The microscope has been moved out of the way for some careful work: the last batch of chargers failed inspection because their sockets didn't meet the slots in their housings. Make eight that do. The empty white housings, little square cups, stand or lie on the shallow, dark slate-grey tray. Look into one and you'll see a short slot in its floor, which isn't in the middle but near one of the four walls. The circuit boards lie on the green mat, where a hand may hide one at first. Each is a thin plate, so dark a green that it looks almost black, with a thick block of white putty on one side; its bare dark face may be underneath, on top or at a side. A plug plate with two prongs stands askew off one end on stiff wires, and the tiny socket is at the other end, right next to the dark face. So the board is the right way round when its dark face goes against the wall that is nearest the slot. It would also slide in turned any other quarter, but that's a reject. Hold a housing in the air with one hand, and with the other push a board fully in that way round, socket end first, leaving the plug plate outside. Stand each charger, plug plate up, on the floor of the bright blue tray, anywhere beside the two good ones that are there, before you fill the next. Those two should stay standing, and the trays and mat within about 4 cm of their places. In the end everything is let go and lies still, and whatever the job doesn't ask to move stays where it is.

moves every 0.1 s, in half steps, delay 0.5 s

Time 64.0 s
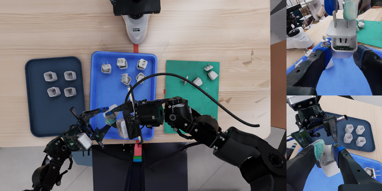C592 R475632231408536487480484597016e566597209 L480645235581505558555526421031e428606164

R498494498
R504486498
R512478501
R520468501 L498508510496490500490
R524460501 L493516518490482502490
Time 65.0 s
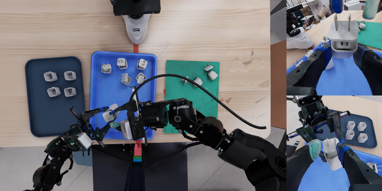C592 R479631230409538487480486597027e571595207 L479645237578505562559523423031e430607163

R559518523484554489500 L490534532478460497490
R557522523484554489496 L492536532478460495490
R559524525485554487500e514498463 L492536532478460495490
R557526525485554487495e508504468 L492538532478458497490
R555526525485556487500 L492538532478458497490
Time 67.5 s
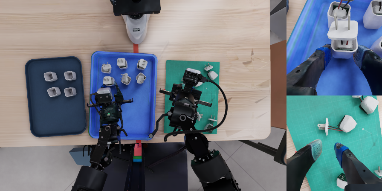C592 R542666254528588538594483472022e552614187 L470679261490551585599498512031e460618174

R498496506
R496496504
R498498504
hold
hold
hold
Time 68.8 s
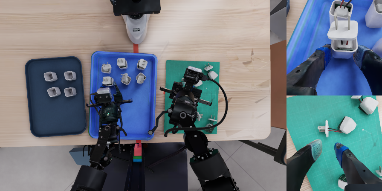C592 R542665255528588538594483470022e551615188 L470679261490551585599499512034e460618175

hold
L502492494
L503484488
L503474478
L504474464
L506468458
L506466454
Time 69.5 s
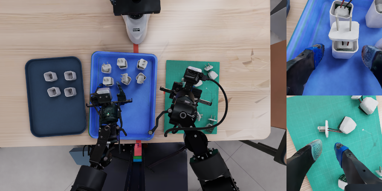C592 R542665255528588538594483470022e551615188 L469679261490551585599499512056e459618173

L480460457496498500500e462486450
L452456458494496500500e452482450
L409464468494494500500
L383478474492492500500
L373494482490492502500
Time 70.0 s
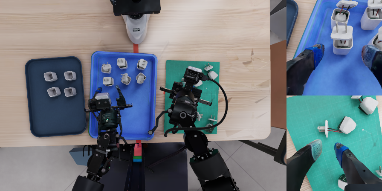C592 R542665255528588538594483470022e551615188 L470670255490550586599499512056e455617166

L380498488492494502500
L402508493494494502500
L422514496494494504500
L450524498494496502500
L468526502
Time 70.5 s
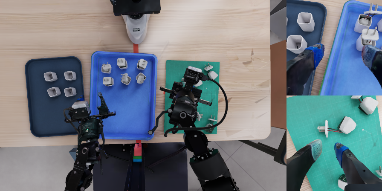C592 R542665255528588538594483470022e551615188 L450663249487555582598498517056e445613158

L482514505
L490502504
L498496504
hold
hold
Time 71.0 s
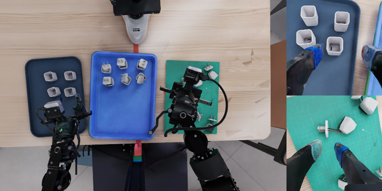C592 R542665255528588538594483470022e551615188 L435667248484559579598499520056e438610158

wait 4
R502520504502500500500 L498518504
R504540506504500502500 L496538506
R504550502 L496550506
R508548502e460508496 L506548508
R506538502e458508496 L508536510
R504530498 L508528508
R506522496 L508518506500500498487
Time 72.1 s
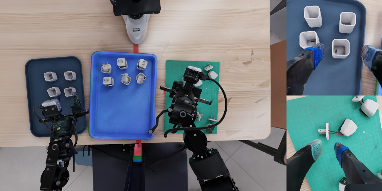C592 R542668257527587541594485470022e549615187 L431670249482558580598500521056e439611160

R504514498 L508514502500500500487
R498504502500500500493 L508508502500500500484
R498500502500500500493 L508506498498500498490
L508504498498500498495
L506502498
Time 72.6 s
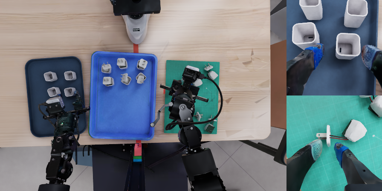C592 R544677258527587540594484470022e544616187 L431678251482558579598500522051e441613165

L506504498
L506504498
R500502498500500500485 L506502498500502500465
R500502500500500500485 L504502498500502500465
R500500500500500500495 L502502498500500500470
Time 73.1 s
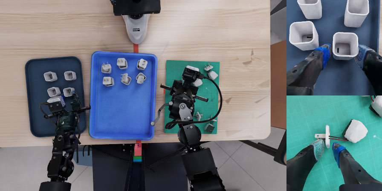C592 R544677258527587540594485470016e543616188 L431679251482558579598500522035e441614166

L502502500500500500470
L502500500500500500470
hold
hold
hold
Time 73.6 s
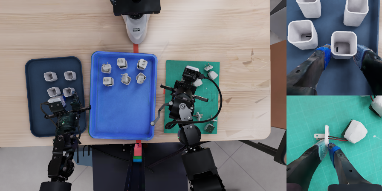C592 R544677258527587540594484470004e544616188 L431679251482558579598500522031e442614166

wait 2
R496478500500500506497
R494456500498500510497
R477438511501500526497
R461436514498500542497
R433430511498498552497e488500503 L504484500
R422424508498498552497e480502507 L508468500502502500490
R402418505499496554497 L524448501510504502490
R396420499498492552497 L528444497516506505490
R398420491498490550497 L552438496522510503490
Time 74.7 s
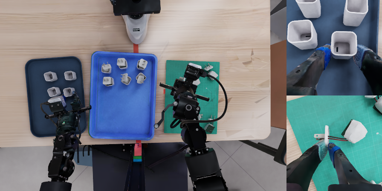C592 R537668258509593537595503470004e544616188 L431679251482558579598500522031e442614165

R397420487498488550497 L568436495524510505490
R399418481498486548497e498498510 L584438498526510503490
R401416477498486546497e504498510 L594442498526512501490
R409420470500482542497 L594448498526510501490
R412422464498480542497 L592448500526510501490
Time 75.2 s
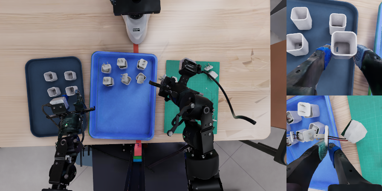C592 R514650257465588531586543474004e541616189 L439667253485549586598499518031e443613161

R420432462498480538497 L582458500522508501490
R435444469500484532497e500500502 L572462501520508501490
R451458474499488524497e514500503 L558472501516506501490
R467476476499488516497 L548478502514504501490
R479490489501492512497 L534484502510502500490
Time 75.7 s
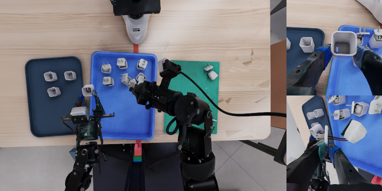C592 R489631250428567520564574482004e538616191 L461653253493528596600501507031e448613156

R482504497501492512497 L528486503508502500490
R488506499498496508497e516500505 L514490505506502502490
R498504502e520500507 L504498502
R504508498 L496500502
L496500502
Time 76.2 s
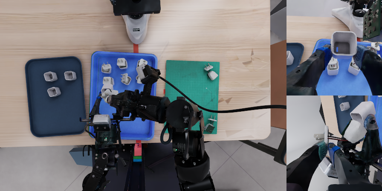C592 R477621244414550511549587489004e536616191 L476646253498515599600500502031e453614156

L496498502
L496498502
L496498502
hold
hold
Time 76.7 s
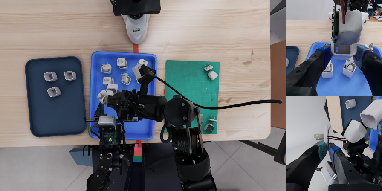C592 R476622244412546509545589489004e537616191 L478645253499513599600501501031e455615156

hold
R502506504498500502497
R504512508496500504497
R505518512496500504497
R506510510e523496511
R504506508e526496509
R502510504
R498508500
R500506498
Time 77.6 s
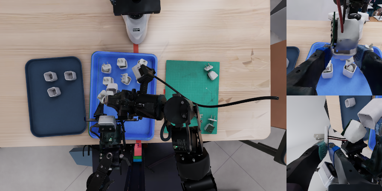C592 R476624244411545507544589487004e538616191 L478645254499513599600501501031e455615157

R500508490
R501510484
R503510484
R500508496494500500497
R500510506486500497497
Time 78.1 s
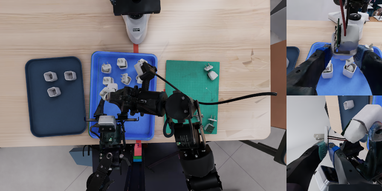C592 R476625246411545508544589487004e540615192 L478645254499513599600501501031e455615157

R497510512480502497497
R495508516478502495497
R493506512482500495497
R493506512486500497497
R495508514486500497497
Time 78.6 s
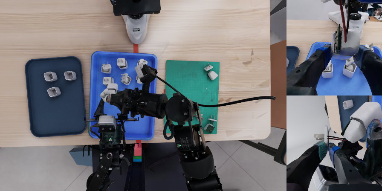C592 R477627245411545507544589484004e540615192 L478645253499514599600501501031e455615157

R495506516486500497497
R495508514492500500497
R495512512
R496514508
R496512508
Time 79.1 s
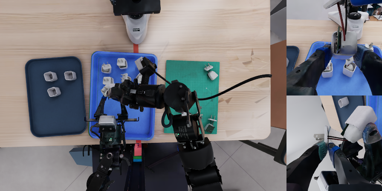C592 R477629249413549502547583470004e539614198 L478645253499513599600501501031e455615157

R496512510
R496512510
R496508506
R498504506
R500504504
